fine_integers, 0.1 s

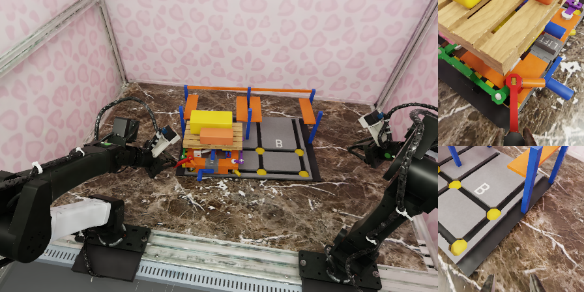R 330 -362 139, 56 59 -58, 72 -69 0, 30. L 226 190 95, 49 -58 -65, -76 -65 1, 17. Camera -278 -32 746, 67 10 -74, 15 -99 0
33028,-36201,13932,-23079,-9830,-11891,2977,22627,18976,9493,23323,-10601,10717,1679

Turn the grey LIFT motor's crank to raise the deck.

33027,-36198,13937,-23067,-9858,-11919,3102,23096,19371,9568,23161,-10879,10867,1204
